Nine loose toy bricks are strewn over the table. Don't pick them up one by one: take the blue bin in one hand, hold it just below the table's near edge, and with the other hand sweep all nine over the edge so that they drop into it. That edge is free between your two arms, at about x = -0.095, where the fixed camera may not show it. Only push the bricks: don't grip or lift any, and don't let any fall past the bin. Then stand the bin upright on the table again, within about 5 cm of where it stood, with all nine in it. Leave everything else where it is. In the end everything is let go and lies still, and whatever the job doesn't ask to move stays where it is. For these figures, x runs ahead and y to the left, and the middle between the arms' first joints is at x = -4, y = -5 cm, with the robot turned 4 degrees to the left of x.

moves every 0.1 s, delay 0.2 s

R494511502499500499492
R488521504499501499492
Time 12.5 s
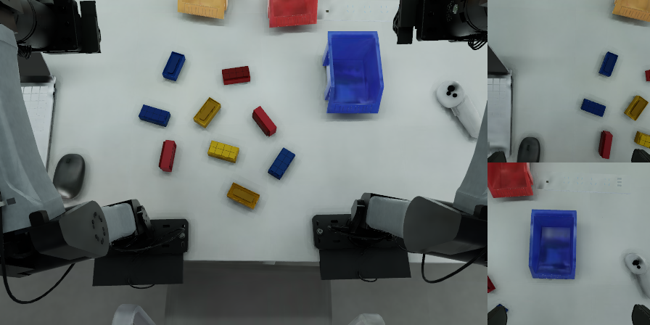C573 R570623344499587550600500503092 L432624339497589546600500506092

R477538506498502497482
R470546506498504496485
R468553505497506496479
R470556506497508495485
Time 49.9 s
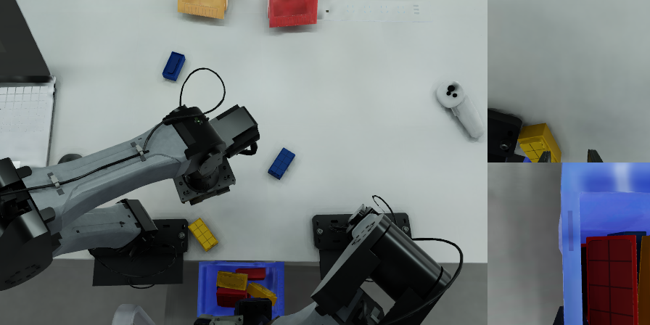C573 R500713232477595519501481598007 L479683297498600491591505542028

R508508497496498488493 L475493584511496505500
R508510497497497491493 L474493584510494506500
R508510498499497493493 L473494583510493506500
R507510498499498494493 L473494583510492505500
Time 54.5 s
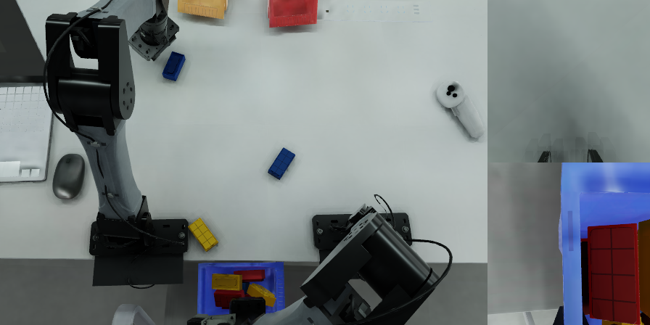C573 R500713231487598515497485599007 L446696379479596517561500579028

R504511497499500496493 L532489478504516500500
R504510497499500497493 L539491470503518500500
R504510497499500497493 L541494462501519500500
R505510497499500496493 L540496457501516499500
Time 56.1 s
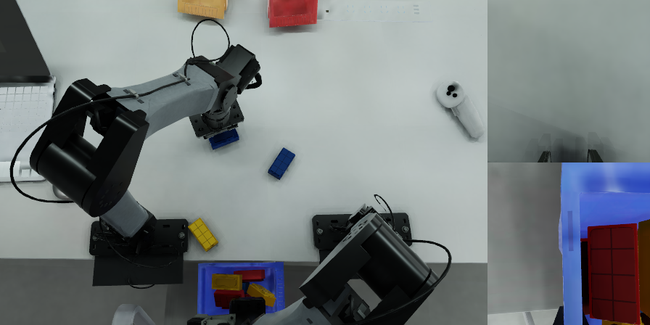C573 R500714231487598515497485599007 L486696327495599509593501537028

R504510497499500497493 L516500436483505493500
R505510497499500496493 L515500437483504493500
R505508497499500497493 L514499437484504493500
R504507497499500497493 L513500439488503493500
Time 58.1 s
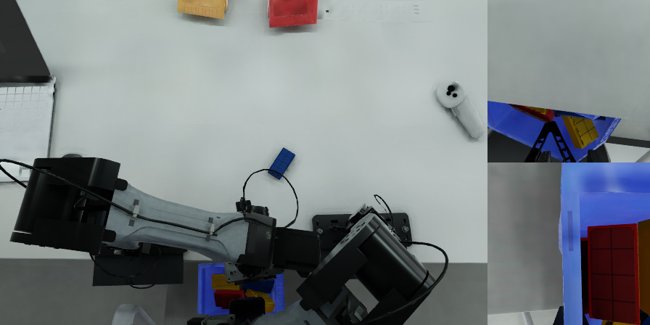C573 R500714231488598515497484599007 L502691253498598479599506516028

R504507497498500497493 L457477520514525492500
R504506497499500497493 L456488518515524495500
R504506497499500497493 L456497518515522498500
R504506497498500497493 L472503513510514499500
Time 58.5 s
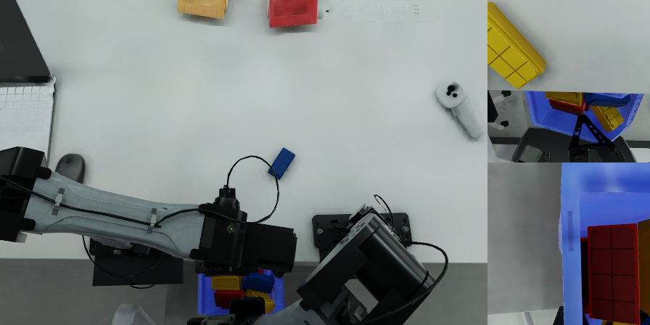C573 R500714231488598515497484599007 L489680258500600491600500497028

R504507497498500497493 L484505509506509499500
R504506497498500497493 L491507505503505500500
R504506497499500497493 L491507503502504501500
R504506497499500497493 L491507502501503501500
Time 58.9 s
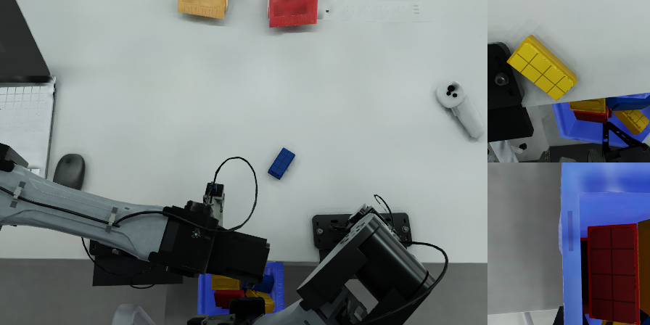C573 R500714231488598515497484599007 L484679261501600499599499487028

R504506497498500497493 L491506501501503501500
R504507497498500497493 L491506501500503501500
R504507497499500497493 L491506501500503501500
R505507497499500497493 L491506501
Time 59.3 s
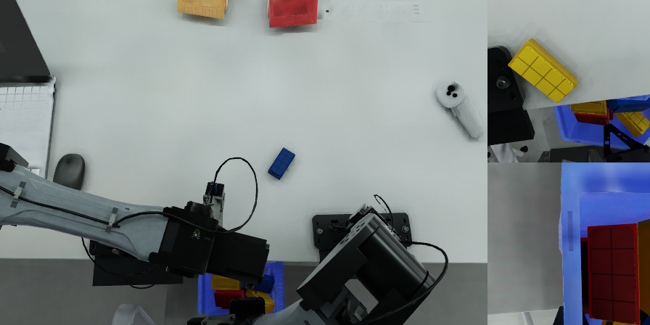C573 R500714231488598515497484599007 L484679261501600500599499486028

R504506497498500497493 L491506501
R504506497498500497493 L491506501
R504506497498500497493 L491506501
R504506497499500497493 L494504500
R504506497498500497493 L496503499
R504506497 L498502499
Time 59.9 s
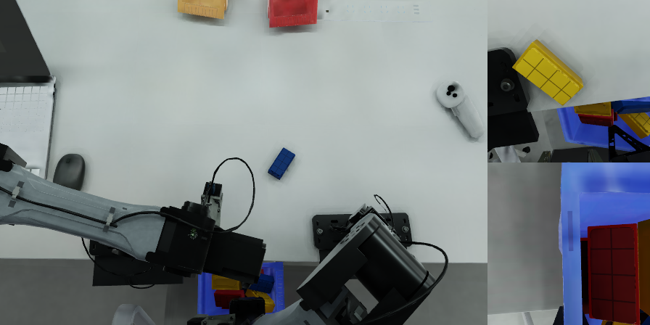C573 R500715231488598515497484599007 L482680261500600500599500485028

R504506497
R504506498
R504505498
R504506498 L499516495500505500500
R504505498 L500530491500510500500
R504506498 L498537493500508501500
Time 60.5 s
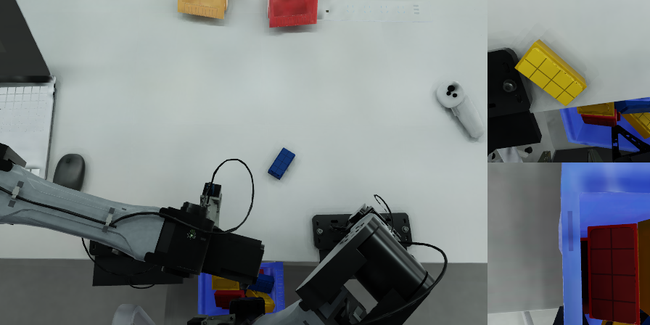C573 R501715231488598515496484599007 L482681261500600500599500483028

R504505498 L495538498501503503500
R504506498 L496529501501503503500
R504506498 L497521502501504502500
R504505498 L499510506500507501500
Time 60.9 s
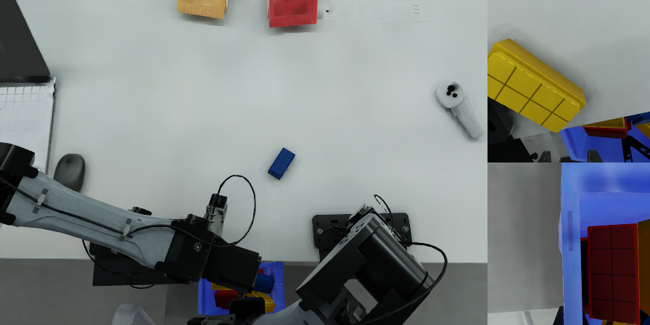C573 R501715231488598515496484599007 L482694259501600500597499476028

R504505498 L499504510500509501500
R504505498 L502500517500513500500
R504506498 L505498522500517499500
R504506498 L510497528500520498500
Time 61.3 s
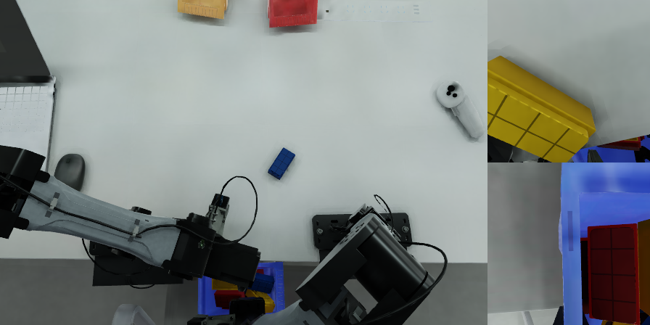C573 R501715231488598515496484599007 L482696262501600500595500469028

R504505498 L514496533501523498500
R504504498 L521496534501518498500
R504504498 L527495534501513497500
R504504498 L533494533501508496500
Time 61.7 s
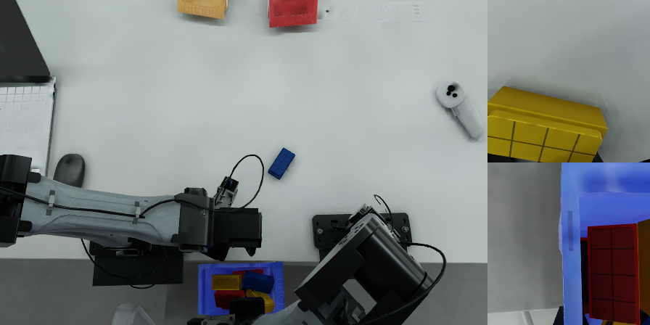C573 R501715231489598515496485599007 L483696272500600500590500457028

R504504498 L534494533501504497500
R504504498 L535495530501502498500
R503503498 L537496527501500498500
R503502498 L538496522500499498500
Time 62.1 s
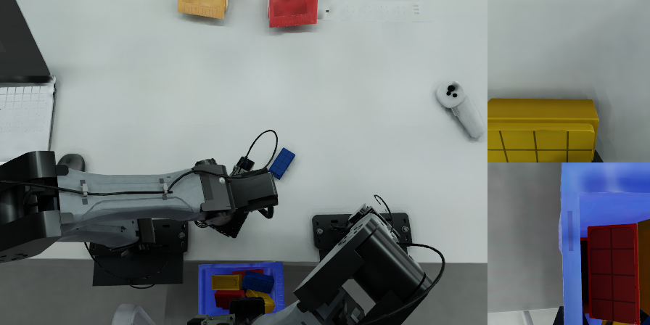C573 R501716231489598515495485599007 L490696281501600500589500454028

R503501498 L538497518500498499500
R503501498 L535492515
R503501498 L532488513500497498500
R503501498 L518475508500497499500
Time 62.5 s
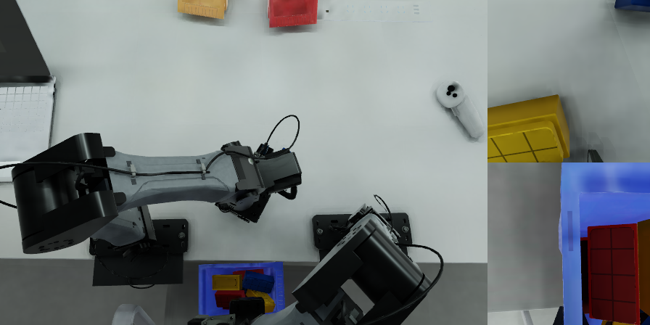C573 R501716231489598515495484599007 L501696288499600500589501454028

R503501498 L504466503500497500500
R503501498 L501462512500491499500
R503501498 L507459523500485495500
R503501498 L507467544499473494500
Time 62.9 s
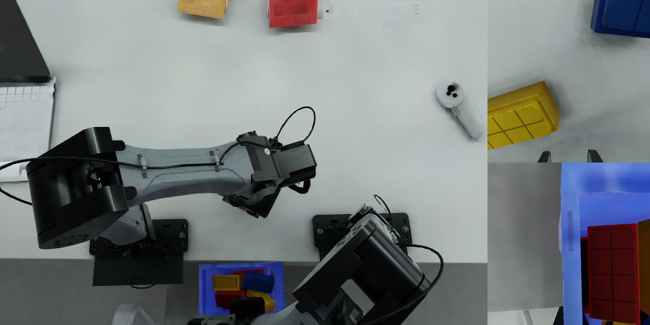C573 R501716231489598515495485599007 L500689288494600498589505455028

R502501499 L501477556498464495500
R501500499 L499485553497465496496
R501500498 L500492544496470498500
L503495525497481498500
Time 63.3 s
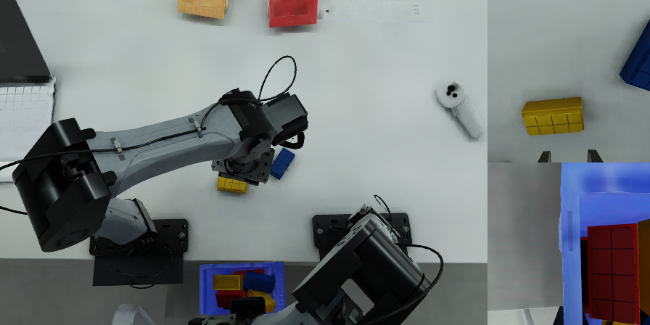C573 R501716231490598515495485599007 L498681305498600497599502486027

L506496513498489498500
L508495505499494498500
L508496505499496498500
L507496505499496498500
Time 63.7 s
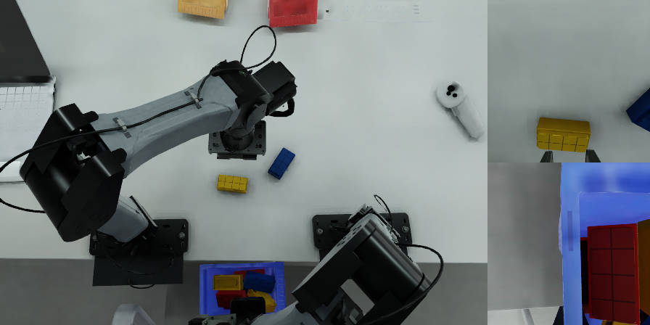C573 R501716231490598515495485599007 L497681310498600495600502499025

L507497505499497498500
L507496505499497498500
L507496505499497498500
L507496505500497498500
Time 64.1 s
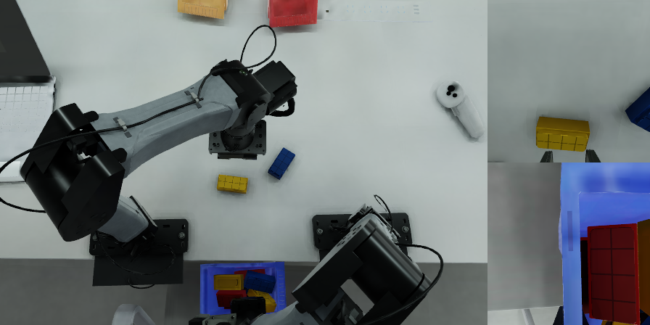C573 R501716231490598515496485599007 L497681310498600495600502499025

L507496506500497498500
L507497505499497498500
L508497505499497498500
L507497505499497498500
L507496505500497498500
L507496506500497497500
L507496505500496497500
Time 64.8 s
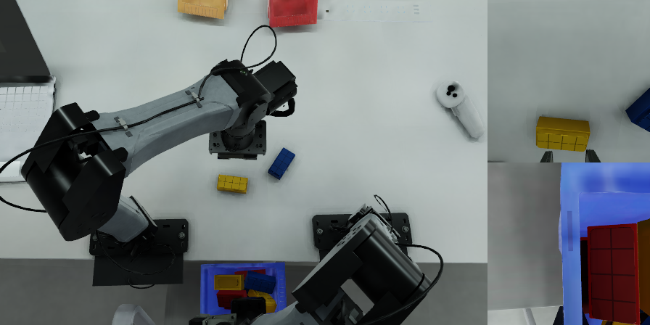C573 R502716231491599514496485599007 L497681310498600494600502499025

L507496505499497497500
L507496505499497498500
L507496505500497498500
L507496506500497498500
L507496505500497498500
L507496505500497497500
L508496505500497497500
L507496505499497497500
L507496505499497498500
R498499500502500505493 L501517507500499498500
R498498500504499509493 L496537510500502498500
R499497502506499512493 L488547505
R500495505507499514493 L485545499496501503500
R497493506507500516493 L492529496497498501500
R494489506507500518493 L498517495497495500500
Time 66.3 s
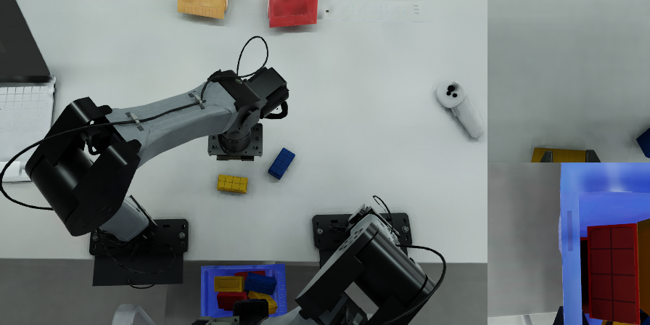C573 R502718231484597517496482598007 L495693312500600496600500498025

R493487504507500518493 L500505489495493499500
R493486504507500518493 L501499483494492499500
R493488504505501514493 L500499472491491499500
R493488504503501511493 L501498463489491498500
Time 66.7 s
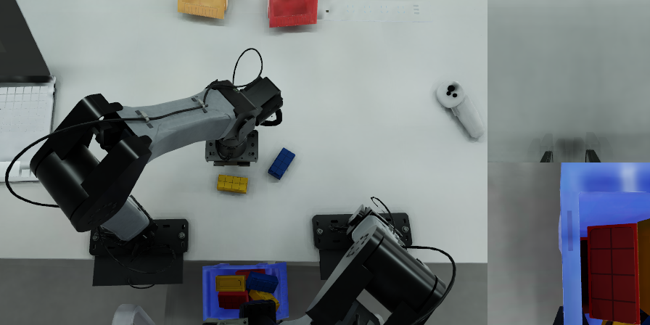C573 R503717231471593522497476597007 L494696310499600494600501501025

R493489504502501508493 L504498455490491497500
R494489502501500507493 L506498451492491496500
R495490501501500506493 L506499447495491496500
R495490501500500506493 L506499447497491497500
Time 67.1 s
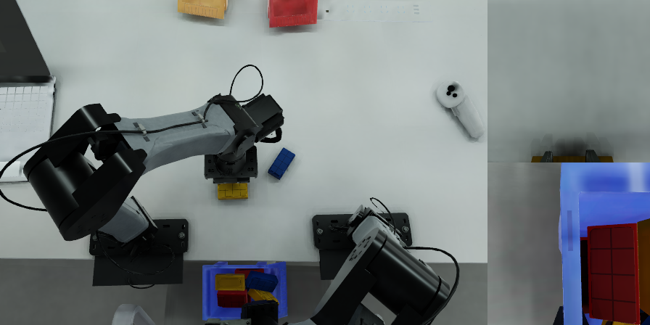C573 R502717232467591524499474597007 L494697298500599486600501504025

R495490501500500506493 L505498447497492498500
R496491501500500505493 L504498448497492499500
R496491501501500505493 L504498446496493500500
R496491501501499505493 L505498444495494500500
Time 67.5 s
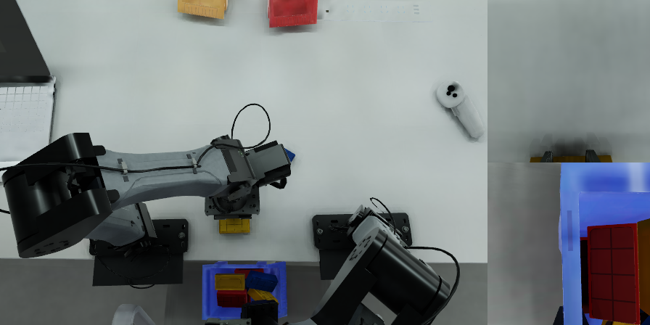C573 R502717232467591524500474597007 L495697278501599485600499503025

R495491501500499505493 L505497442493495501500
R496491501500499505493 L504495442491495501500
R496491501501499505493 L504490452491497500500
R496491501501499505493 L506485462491499499500
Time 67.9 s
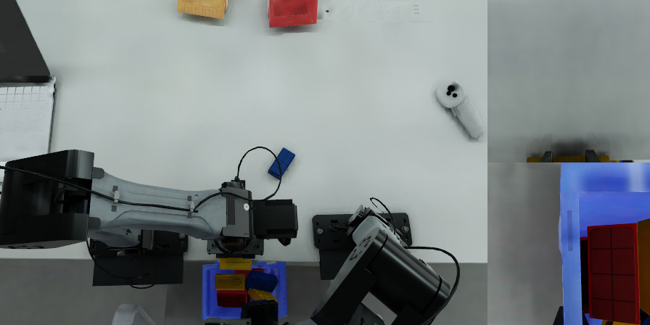C573 R502717232467591524500474597007 L497696260501598482600499498025

R495490500501499505493 L505477486495498500500
R495491500501499505493 L505468504498497501500
R495491500501499505493 L515465526501498498500
R495490500501499505493 L528466541503501495500
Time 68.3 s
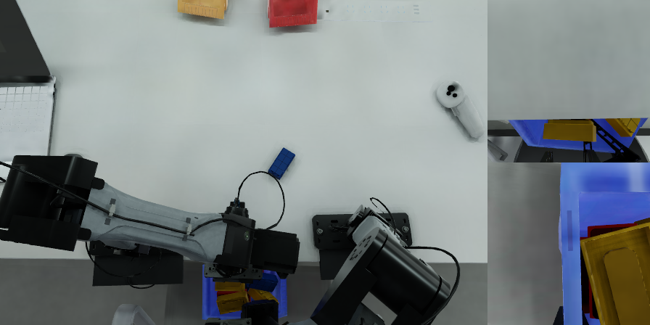C573 R502717232467591524500474597007 L494692253495597478600504498025

R495491500501499505493 L538474558506506493500
R495490500501499505493 L541484570509510494500
R495490500501499505493 L540491579511513495500
R495490500501499505493 L538492582512515496500
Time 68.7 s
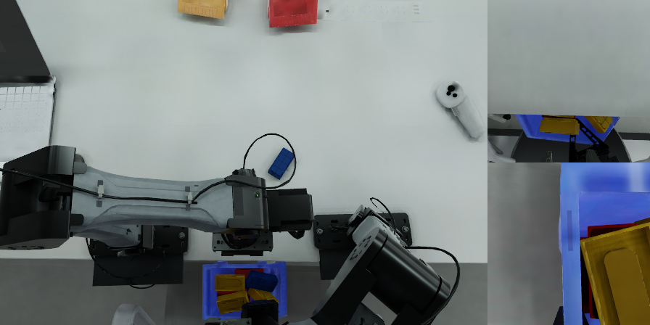C573 R502717232467591524500474597007 L501684267498598481600502501025

R495491500501499505493 L538491583513515497505
R495491500501499505493 L537490584513515497505
R496492500500499504493 L535491583513514498500
R497493500500500504493 L533492582513513498500
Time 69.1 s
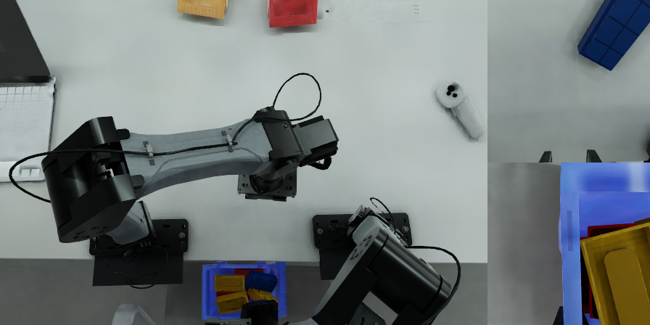C573 R502716232466591524500474597007 L512682294500600492600499493028

R497493501500500504493 L527494567511511499500
R497493501500500503493 L521495553509509500500
R498494501501499503493 L513496531506506500500
R498494501501499503493 L507497518504503500500
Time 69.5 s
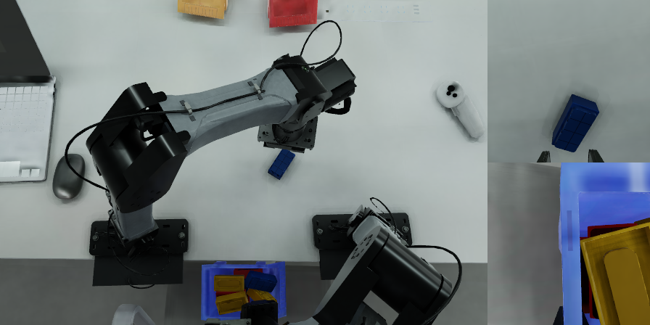C573 R501716232465591524500474597007 L521680319502600504598499481029

R498494501501499503493 L504498511
R498494501501499503493 L505498510
R498494501501499503493 L505498509
R498495501 L505498509
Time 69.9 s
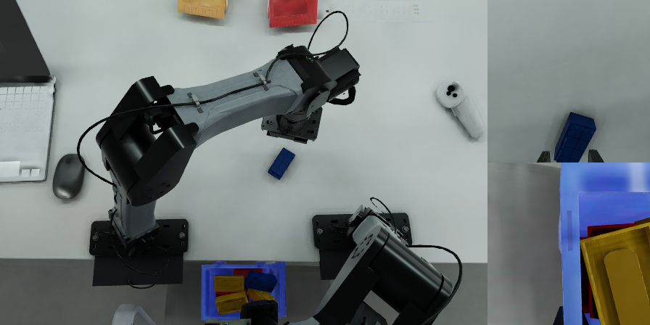C573 R501716232465590524500474597007 L522680321501600506597500478029

R499497501 L505498509
L505498509
L505498509
L505499509
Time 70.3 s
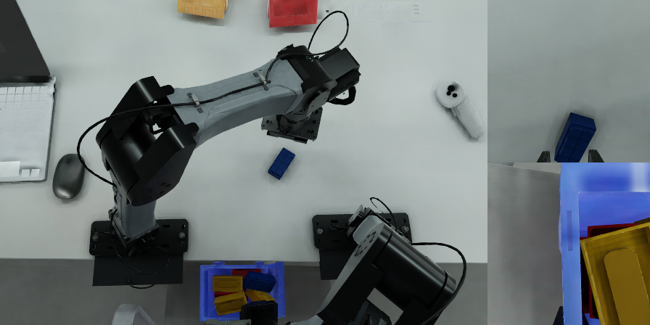C573 R501715232463590524501474597007 L522680321501600507597500478029

L505499509
L503499507
L502499506
L503499506
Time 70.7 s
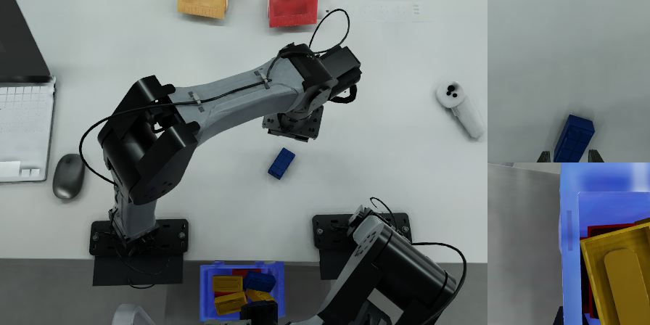C573 R501714232463589524501474597007 L522680322501600507598500478029

L503499506
L503499506
L503499506
L503499506
L501500504
L501500502
hold
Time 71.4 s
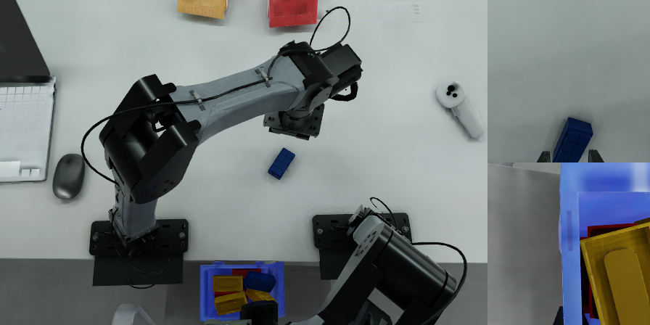C573 R501714232463589525500474596007 L523680323502600507598500478029

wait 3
L493523505501489501500
L485545509501478502500
L479555504499477504500
L477554497497480506500
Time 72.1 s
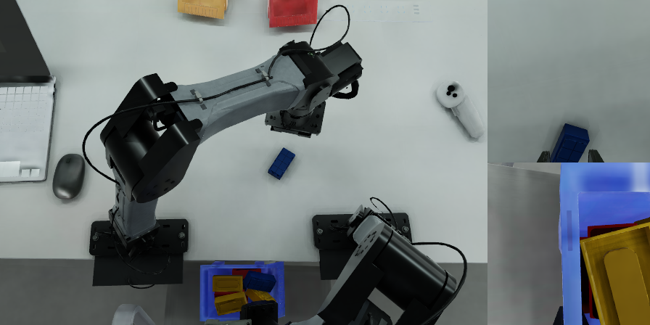C573 R501714232463589525500474596007 L524683326505599511599497485029

L487532492498489503500
L493517490498496501500
L496505485496498500500
L496499478494498499500
